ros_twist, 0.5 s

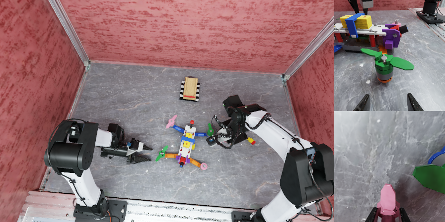R 321 -196 47, 0 1 -100, 88 48 0, 25. L 223 141 34, -3 -98 -22, -100 3 0, 44. Camera 25 54 827, 47 3 -88, 8 -100 1

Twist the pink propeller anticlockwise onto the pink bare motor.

right_twist: {linear: {x: -0.181, y: 0.114, z: 0.090}, angular: {x: 0.02, y: -0.07, z: -0.54}}
right_gripper: {position: 0.013}
left_twist: {linear: {x: 0.000, y: 0.000, z: 0.000}, angular: {x: 0.00, y: 0.00, z: 0.00}}
left_gripper: {position: 0.044}
